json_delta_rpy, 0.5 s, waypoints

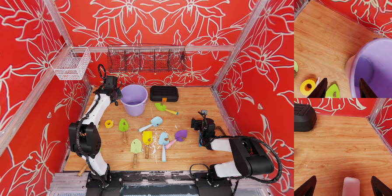R 353 -312 81, 88 -16 -45, -12 -99 11, 92. L 460 278 218, 62 11 -78, 39 -90 18, 51. Camera -129 63 894, 64 0 -77, -1 -100 0

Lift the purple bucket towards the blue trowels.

{"left": {"position": {"x": 19.9, "y": -20.7, "z": -11.2}, "rotation": {"roll": -1.7, "pitch": 6.4, "yaw": 3.8}, "grip": 0.55}}
